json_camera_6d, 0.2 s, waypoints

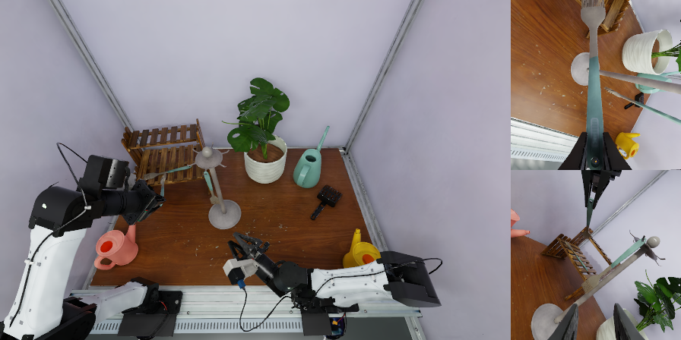R -61 205 630, -76 -59 29, 50 -80 -33, 34. L -274 91 620, 31 12 94, 63 -76 -12, 15. Camera 892, -1 -62 -78
{"right": {"position": [-0.061, 0.205, 0.630], "rotation": [-0.425, 0.102, -0.900, 0.499, -0.803, -0.327], "gripper": 0.034}, "left": {"position": [-0.274, 0.091, 0.620], "rotation": [-0.706, -0.634, 0.315, 0.634, -0.764, -0.116], "gripper": 0.015}}

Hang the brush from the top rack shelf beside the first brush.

{"right": {"position": [-0.061, 0.205, 0.630], "rotation": [-0.426, 0.104, -0.899, 0.498, -0.803, -0.329], "gripper": 0.034}, "left": {"position": [-0.254, 0.131, 0.608], "rotation": [-0.676, -0.566, 0.471, 0.601, -0.794, -0.090], "gripper": 0.000}}
